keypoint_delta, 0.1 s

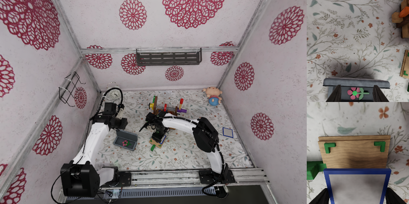R 34 835 380, -1 100 0, 51 0 86, 69. L -203 717 424, 19 87 46, 97 -9 -24, 41. Camera 891, -1 77 64, 100 1 0

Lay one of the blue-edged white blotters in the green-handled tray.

R491506502522500538477500468 L500500500504500499496500501
